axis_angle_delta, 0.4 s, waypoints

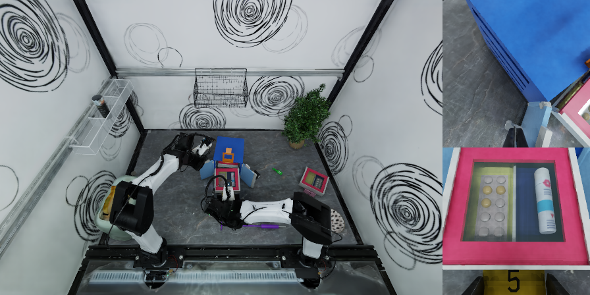R 245 19 76, 77 1 -63, 1 -100 0, 56. L 404 134 149, 44 -41 -80, -67 -75 1, 0. Camera -126 52 888, 64 0 -77, 0 -100 1

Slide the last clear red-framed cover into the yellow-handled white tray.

right position: 0.4 0.0 -0.4; rotation: -0.33 0.13 -0.94 0.6; gripper: 4.1
left position: 0.1 0.0 0.1
